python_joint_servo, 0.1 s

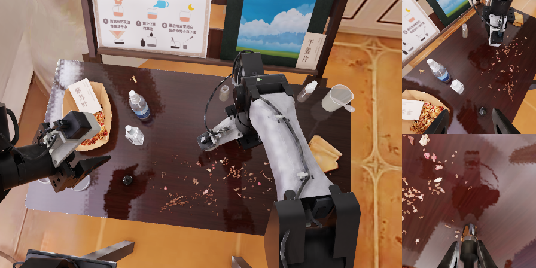R joints 15 119 93 -65 0 -107, 374 -127 40, -4 0 -100, 85 52 -3, 23. L joints 5 63 58 -53 38 44, 269 153 206, 46 -57 -68, -77 -63 2, 53. Camera 179 -53 760, 24 3 -97, 14 -99 0
right.servo_j([0.259, 2.083, 1.618, -1.132, 0.005, -1.869])
right.gripper.move(0.023)
left.servo_j([0.089, 1.107, 1.021, -0.928, 0.669, 0.774])
left.gripper.move(0.053)

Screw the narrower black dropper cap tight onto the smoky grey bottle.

right.servo_j([0.260, 2.062, 1.612, -1.103, 0.009, -1.867])
right.gripper.move(0.013)
